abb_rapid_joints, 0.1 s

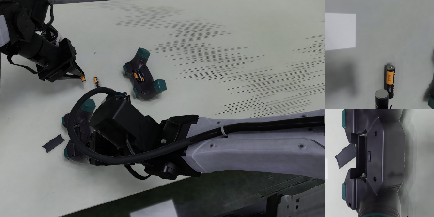R joints 53 97 49 -4 0 57, 249 22 61, 38 51 -77, 5 -84 -53, 37. L joints -21 138 117 -51 28 -35, 470 43 53, 9 -52 -85, 13 -84 53, 8. Camera 56 -9 562, 46 -24 -86, -25 -96 14
T_ROB_R: MoveAbsJ [53.0,96.7,49.1,-3.6,0.4,56.9], vmax, fine, tool0;
T_ROB_R: g_MoveTo 37.3;
T_ROB_L: MoveAbsJ [-21.1,138.5,116.6,-50.9,27.7,-34.7], vmax, fine, tool0;
T_ROB_L: g_MoveTo 8.2;

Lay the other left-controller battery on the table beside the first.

T_ROB_R: g_MoveTo 30.5;
T_ROB_L: MoveAbsJ [-21.1,141.4,115.3,-48.7,25.9,-34.6], vmax, fine, tool0;
T_ROB_L: g_MoveTo 0.0;
